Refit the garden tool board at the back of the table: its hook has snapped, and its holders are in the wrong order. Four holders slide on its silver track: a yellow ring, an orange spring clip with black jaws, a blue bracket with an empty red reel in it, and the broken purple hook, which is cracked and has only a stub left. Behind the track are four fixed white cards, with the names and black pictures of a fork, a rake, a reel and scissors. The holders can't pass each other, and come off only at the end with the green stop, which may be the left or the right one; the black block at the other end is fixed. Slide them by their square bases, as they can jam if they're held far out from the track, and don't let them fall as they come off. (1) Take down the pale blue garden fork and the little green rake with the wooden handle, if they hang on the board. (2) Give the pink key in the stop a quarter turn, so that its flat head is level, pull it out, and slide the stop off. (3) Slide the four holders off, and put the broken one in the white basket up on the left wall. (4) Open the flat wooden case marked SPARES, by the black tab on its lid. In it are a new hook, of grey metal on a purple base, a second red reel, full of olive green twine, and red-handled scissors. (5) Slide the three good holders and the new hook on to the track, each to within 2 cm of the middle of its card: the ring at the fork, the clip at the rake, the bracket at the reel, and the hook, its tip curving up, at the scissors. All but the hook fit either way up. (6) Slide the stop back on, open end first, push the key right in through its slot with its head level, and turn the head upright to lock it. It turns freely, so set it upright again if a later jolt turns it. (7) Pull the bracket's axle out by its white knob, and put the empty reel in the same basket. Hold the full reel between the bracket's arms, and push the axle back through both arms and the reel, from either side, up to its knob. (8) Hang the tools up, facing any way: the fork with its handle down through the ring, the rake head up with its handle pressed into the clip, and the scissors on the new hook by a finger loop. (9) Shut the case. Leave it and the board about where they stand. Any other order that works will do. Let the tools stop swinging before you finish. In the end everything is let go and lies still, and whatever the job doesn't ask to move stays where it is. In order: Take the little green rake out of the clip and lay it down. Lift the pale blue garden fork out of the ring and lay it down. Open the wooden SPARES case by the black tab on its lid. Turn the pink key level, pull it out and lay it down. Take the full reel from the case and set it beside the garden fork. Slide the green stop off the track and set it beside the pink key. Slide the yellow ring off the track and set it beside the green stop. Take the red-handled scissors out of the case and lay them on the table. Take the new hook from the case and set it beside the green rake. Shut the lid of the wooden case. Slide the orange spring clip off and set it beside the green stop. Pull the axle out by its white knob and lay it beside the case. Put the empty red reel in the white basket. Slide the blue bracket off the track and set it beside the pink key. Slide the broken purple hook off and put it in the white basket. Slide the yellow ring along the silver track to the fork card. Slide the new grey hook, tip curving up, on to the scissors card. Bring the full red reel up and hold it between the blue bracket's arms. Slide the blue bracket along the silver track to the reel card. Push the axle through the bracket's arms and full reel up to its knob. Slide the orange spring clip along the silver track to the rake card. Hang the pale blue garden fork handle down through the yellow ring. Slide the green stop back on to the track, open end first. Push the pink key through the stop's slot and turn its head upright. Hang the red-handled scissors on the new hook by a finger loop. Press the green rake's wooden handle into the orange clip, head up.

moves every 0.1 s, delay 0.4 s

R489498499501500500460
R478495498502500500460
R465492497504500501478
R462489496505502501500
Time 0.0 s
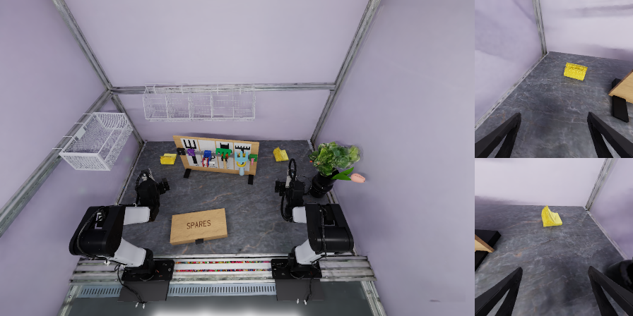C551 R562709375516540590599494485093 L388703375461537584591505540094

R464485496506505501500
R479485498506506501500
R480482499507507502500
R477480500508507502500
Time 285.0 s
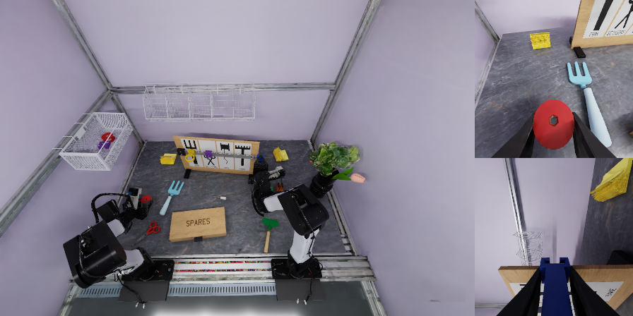C551 R522675394510506599497600495038 L385711352519551584597500477048

R498500500
R496500499
R494500499
R494500499
R493500500
R490500501
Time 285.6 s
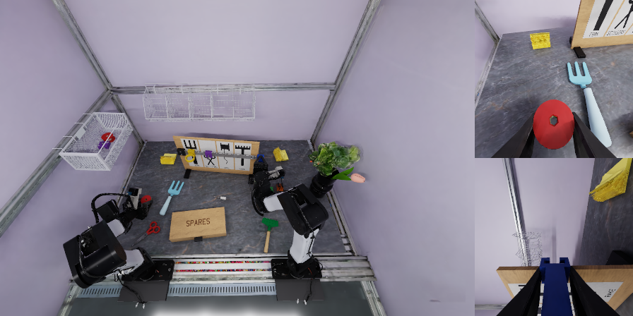C551 R522675394510506599497600495038 L385711352519551584597500477048

R489500502
R491500502
R494500501
R497500500
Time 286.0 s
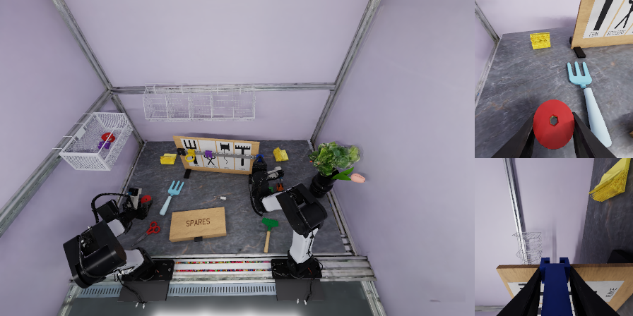C551 R521675395512506599496600495038 L385711352519551584597500477048

R497500500
R498500500
R498500500
R498500500
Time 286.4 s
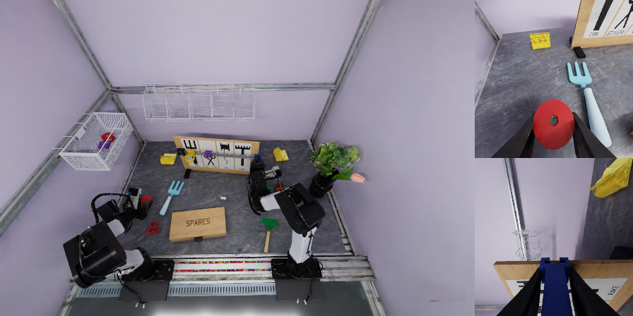C551 R519675395512506599496600495038 L385711352519551584597500477048

hold
R494500501500497500500
R490500501500495500500
R484500502500493500500
R481500503500493500500
R470500504500496501500
R461500504
R466499504
R469500503500501500500
R472501503500504500500
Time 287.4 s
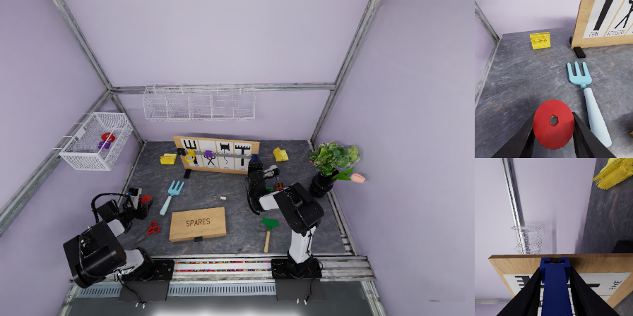C551 R515675395507506600497600494038 L385711352519551584597500477048

R477500503500504500500
R475500503500504500500
R478500503499505500500
R479500503500505500500
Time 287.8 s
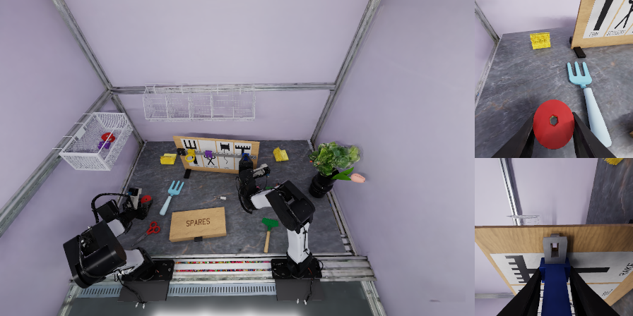C551 R502675397503505600496600495038 L385711352519551584597500477048

R481500502500504500500
R487501502500505500500
R487500502499505500500
R488500502499504499500
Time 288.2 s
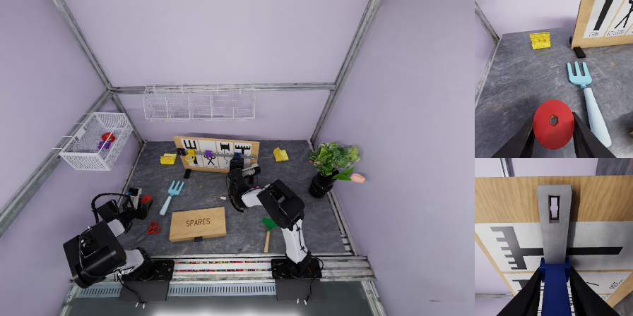C551 R491675398505505600496600495038 L385711352519551584597500477048

R491500501499504499500
R496500501500503500500
R494500501
R491500502
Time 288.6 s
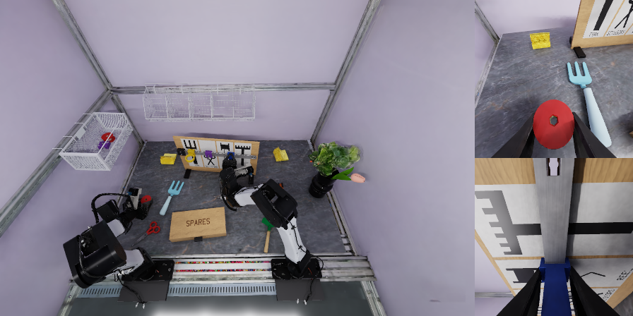C551 R484675399506505600496600495038 L385711352519551584597500477048

R488500502
R489500502
R493500501500501500500
R496500501
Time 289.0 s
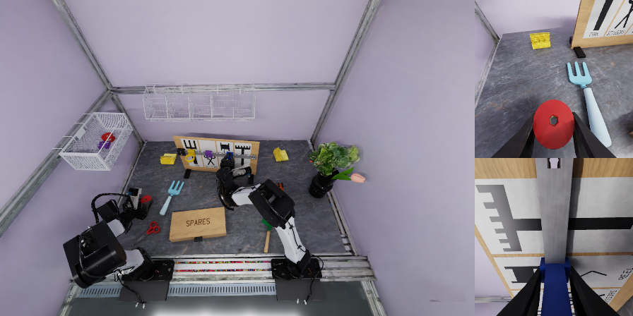C551 R483675399511505599496600495038 L385711352519551584597500477048

hold
hold
R502500501
R502501501
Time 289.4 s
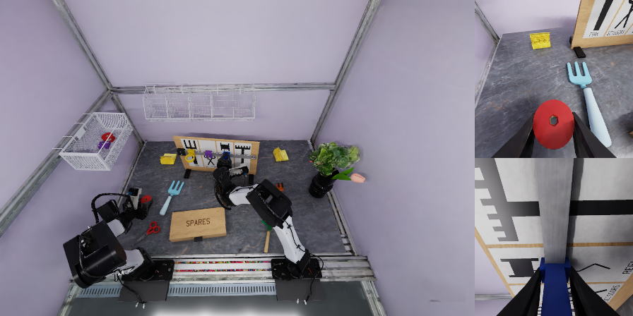C551 R479675399509505599495600495038 L385711352519551584597500477048

R502501501
R502500500
R502500500
R502500500
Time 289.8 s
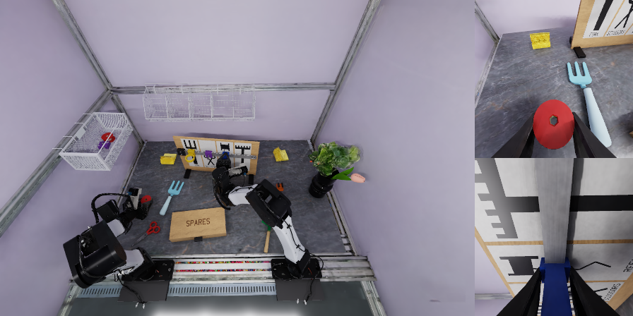C551 R479675400509505599496600495038 L385711352519551584597500477048

hold
R501500500500500499525
R501500500500500499525
R501500500500500499514
